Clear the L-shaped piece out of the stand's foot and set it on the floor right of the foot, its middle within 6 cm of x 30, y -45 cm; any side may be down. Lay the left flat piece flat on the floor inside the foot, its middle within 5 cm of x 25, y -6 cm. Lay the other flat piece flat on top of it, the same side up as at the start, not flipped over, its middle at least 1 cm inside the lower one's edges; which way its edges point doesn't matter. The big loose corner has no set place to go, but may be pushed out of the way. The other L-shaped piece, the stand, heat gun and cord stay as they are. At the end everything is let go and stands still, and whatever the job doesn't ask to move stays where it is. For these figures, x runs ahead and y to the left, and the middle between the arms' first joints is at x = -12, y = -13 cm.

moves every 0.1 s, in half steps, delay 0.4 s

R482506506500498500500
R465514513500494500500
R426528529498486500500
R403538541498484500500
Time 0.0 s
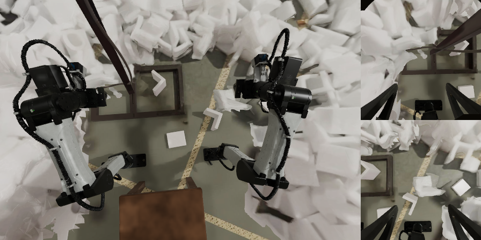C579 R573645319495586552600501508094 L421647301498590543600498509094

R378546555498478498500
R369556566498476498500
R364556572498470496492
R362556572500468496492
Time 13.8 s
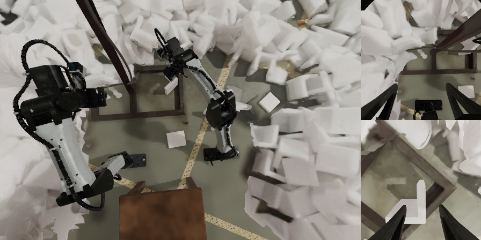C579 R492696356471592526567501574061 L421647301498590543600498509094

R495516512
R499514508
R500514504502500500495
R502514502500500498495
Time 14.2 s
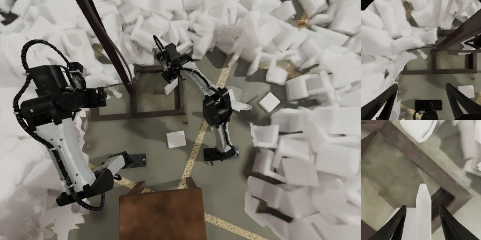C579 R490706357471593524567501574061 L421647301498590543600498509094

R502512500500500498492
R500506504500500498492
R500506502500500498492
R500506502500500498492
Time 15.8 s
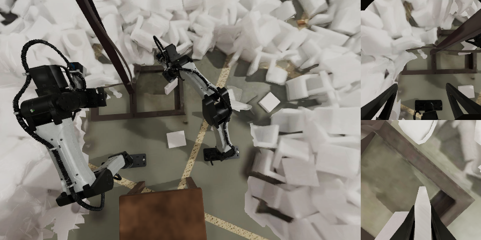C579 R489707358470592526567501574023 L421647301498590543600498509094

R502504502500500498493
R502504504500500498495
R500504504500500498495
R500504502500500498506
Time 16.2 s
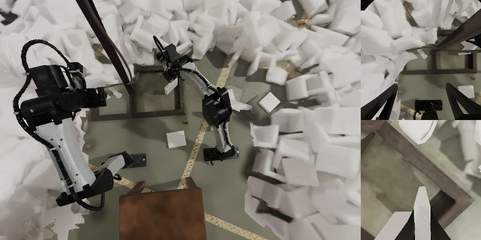C579 R489707358470592526567501574016 L421647301498590543600498509094

R500504502
R502504502
R502504504
R502504504
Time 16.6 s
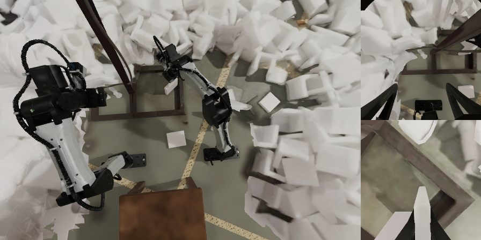C579 R489707358470592526567501574016 L421647301498590543600498509094

R502504502
R500486502
R498468502
R498430502
R498396502
R524390498
R551404490494500495500
R603444485489504491500
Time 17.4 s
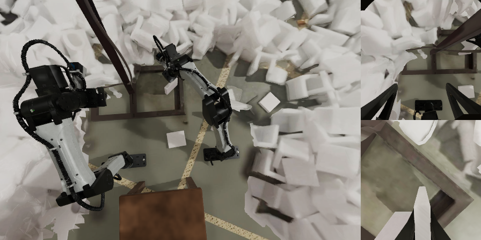C579 R489705358470592526567501574016 L421647301498590543600498509094

R644458489489508493500
R679462498494518497500
R687454500500526500500
R677450503506532501500
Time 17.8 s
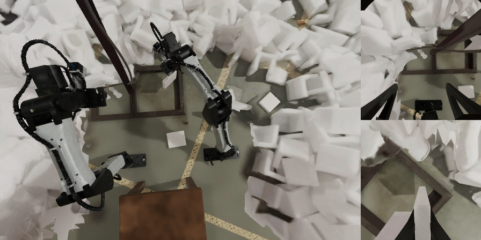C579 R489690360468590529567500574016 L421647301498590543600498509094

R663454510510534503500
R660460516512536503500
R664466520512538503500
R662476518512534501500
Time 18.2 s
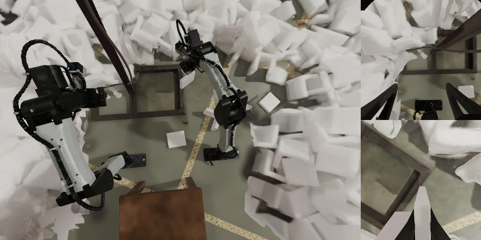C579 R517691361477594525577502563016 L421647301498590543600498509094

R658482516512530501500
R634502514512518501500
R613516512512506501500
R579532511512496501500
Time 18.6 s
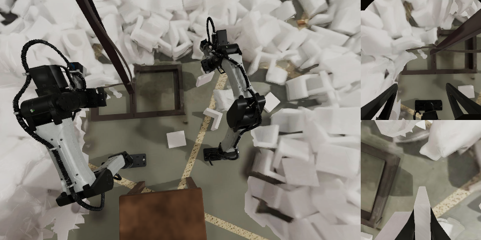C579 R545691363483594530589502545016 L421647301498590543600498509094

R553544511512492501500
R529546514510490501500
R515546515510490501500
R511536515508492501500
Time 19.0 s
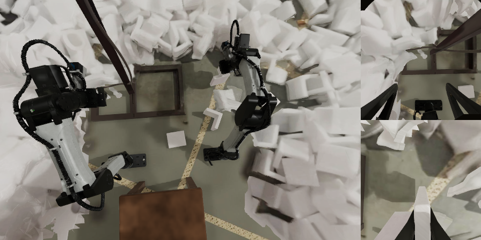C579 R568697364488594532595502531016 L421647301498590543600498509094

R509534511506494501500
R509520509504496502500
R509510507
R508504505
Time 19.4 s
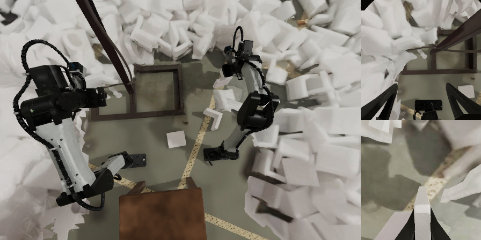C579 R572704365487593534594501533016 L421647301498590543600498509094

R508504501
R508506499
R508506499
R506506497
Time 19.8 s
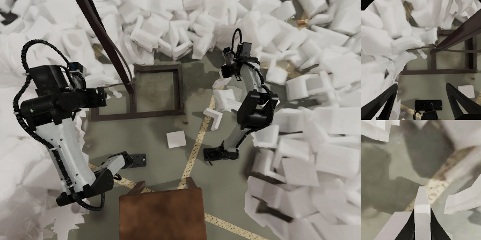C579 R572707366487592536594500534016 L421647301498590543600498509094

R506506497
R506504497
R506504497
R506504497
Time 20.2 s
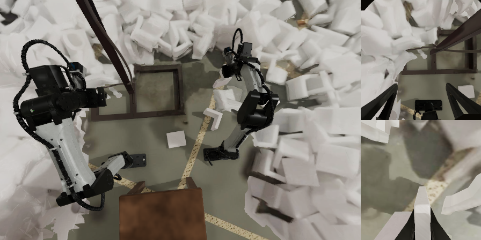C579 R573707366487592537594500534016 L421647301498590543600498509094

R504504498
R504504498
R504504498
R504504498
R504504498
R504504498
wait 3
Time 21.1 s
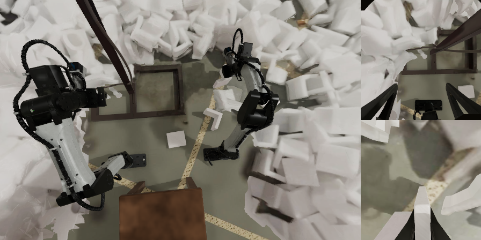C579 R573707366486592537594500535016 L421647301498590543600498509094

hold
hold
hold
R500500498500500500539
R500500498500500500539
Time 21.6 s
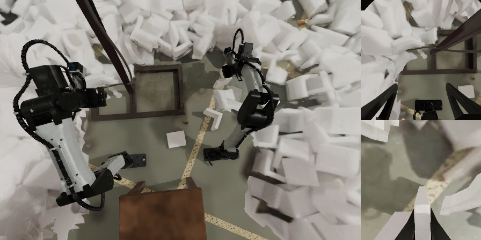C579 R573708366486592536594501535016 L421647301498590543600498509094

R500500500500500500523
hold
hold
hold
hold
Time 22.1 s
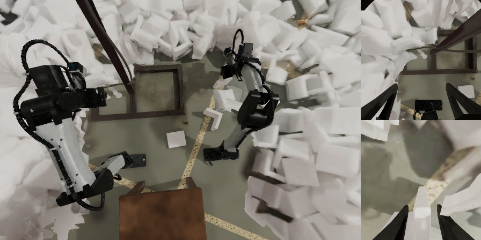C579 R573708366486592536594501535054 L421647301498590543600498509094

R500478500
R500458500
R495418494
R489378489
R468366461502498500500
R448370428500494500500
R420396385496480498500
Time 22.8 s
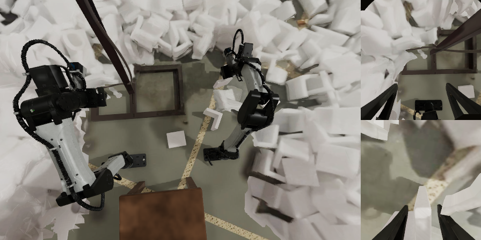C579 R573707366485592535594501535055 L421647301498590543600498509094

R395428357490466499500
R385464335482450496506
R387478333480440496506
R389480333479430494513
